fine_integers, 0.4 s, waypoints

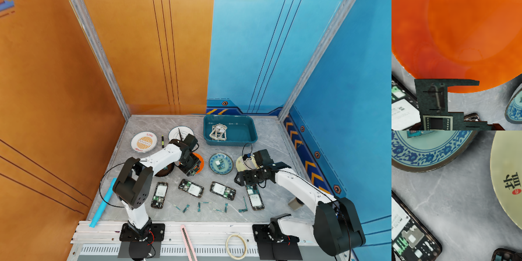R 231 -185 66, 21 39 -89, 27 -90 -33, 88. L 279 70 73, 1 -34 -94, 69 -67 26, 53. Camera -125 64 874, 65 0 -76, 1 -100 0
23090,-18465,6558,-27178,-3283,-3680,8793,27885,7026,7295,26009,10539,-1666,5272

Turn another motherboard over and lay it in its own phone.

24780,-13844,9710,-23178,-5180,-6623,8778,26463,5320,12152,22910,7478,-1356,4636
